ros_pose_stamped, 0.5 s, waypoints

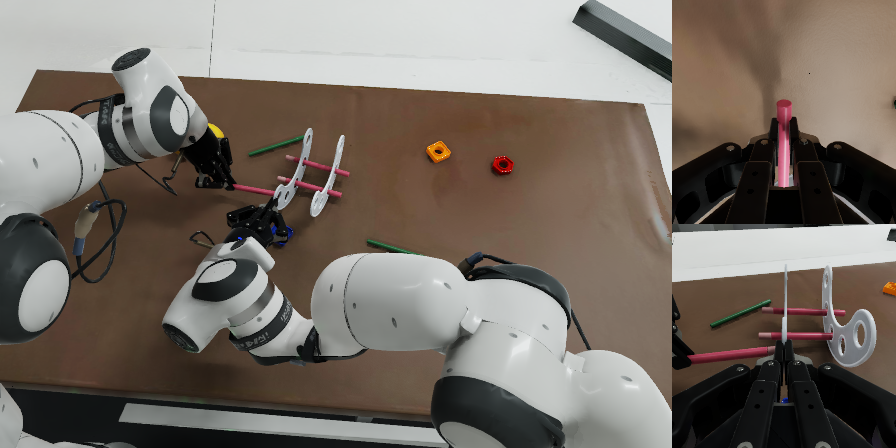R 513 145 94, 91 -26 -31, -27 -96 1, 4. L 587 255 48, -5 -30 -95, 99 -17 0, 11. Camera 14 -5 929, 48 2 -87, 6 -100 1
right_pose: {position: {x: 0.5133, y: 0.1452, z: 0.0937}, orientation: {x: 0.802, y: -0.108, z: 0.581, w: 0.083}}
right_gripper: {position: 0.0043}
left_pose: {position: {x: 0.5868, y: 0.2548, z: 0.0476}, orientation: {x: 0.757, y: 0.636, z: -0.117, w: 0.099}}
left_gripper: {position: 0.0110}

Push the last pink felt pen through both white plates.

right_pose: {position: {x: 0.5119, y: 0.1472, z: 0.0937}, orientation: {x: 0.803, y: -0.108, z: 0.580, w: 0.081}}
right_gripper: {position: 0.0000}
left_pose: {position: {x: 0.5863, y: 0.2519, z: 0.0476}, orientation: {x: 0.758, y: 0.634, z: -0.117, w: 0.097}}
left_gripper: {position: 0.0002}
